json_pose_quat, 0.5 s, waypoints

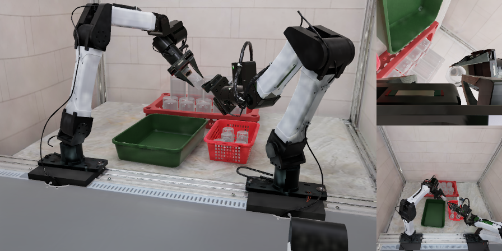R 269 -56 195, 70 70 -17, -29 50 82, 70. L 321 5 228, -9 -72 -68, -36 66 -65, 39. Camera -870 -264 489, 92 23 -33, 24 -97 0
{"right": {"position": [0.269, -0.056, 0.195], "rotation": [0.410, 0.074, 0.762, 0.496], "gripper": 0.070}, "left": {"position": [0.321, 0.005, 0.228], "rotation": [0.115, 0.153, -0.905, 0.380], "gripper": 0.039}}

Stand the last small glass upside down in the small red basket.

{"right": {"position": [0.275, -0.053, 0.241], "rotation": [0.463, 0.119, 0.666, 0.573], "gripper": 0.069}, "left": {"position": [0.325, 0.003, 0.251], "rotation": [0.212, 0.291, -0.856, 0.373], "gripper": 0.029}}
